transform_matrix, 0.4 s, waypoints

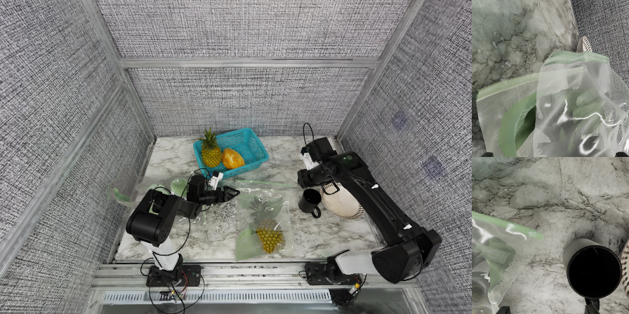R 289 -210 228, 36 7 -93, 18 -98 -1, 50. L 307 75 90, 28 -91 -30, -27 -38 89, 79. Camera -121 66 887, 63 0 -78, -1 -100 0
right matrix: 0.916 0.178 0.360 0.289 0.163 -0.984 0.072 -0.210 0.367 -0.007 -0.930 0.228; gripper: 0.050
left matrix: 0.922 -0.268 0.280 0.307 0.167 -0.377 -0.911 0.075 0.350 0.886 -0.302 0.090; gripper: 0.079

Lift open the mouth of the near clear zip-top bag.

right matrix: 0.826 0.249 0.505 0.317 0.215 -0.968 0.127 -0.264 0.521 0.004 -0.854 0.242
left matrix: 0.889 -0.356 0.290 0.326 0.165 -0.342 -0.925 0.036 0.428 0.870 -0.245 0.103
